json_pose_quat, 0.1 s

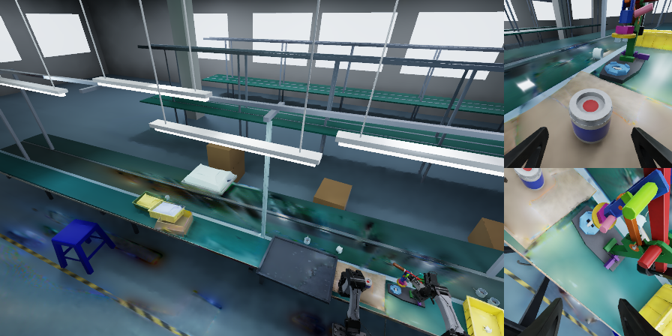R 272 -179 241, 45 3 -89, 61 -74 29, 60. L 378 106 58, 51 -84 -15, -86 -51 -4, 89. Camera -861 589 1754, 80 25 -54, 30 -95 0
{"right": {"position": [0.272, -0.179, 0.241], "rotation": [0.072, 0.906, 0.356, 0.220], "gripper": 0.060}, "left": {"position": [0.378, 0.106, 0.058], "rotation": [0.309, 0.655, -0.385, 0.573], "gripper": 0.089}}

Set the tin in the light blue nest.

{"left": {"position": [0.383, 0.098, 0.048], "rotation": [0.315, 0.659, -0.373, 0.573], "gripper": 0.090}}
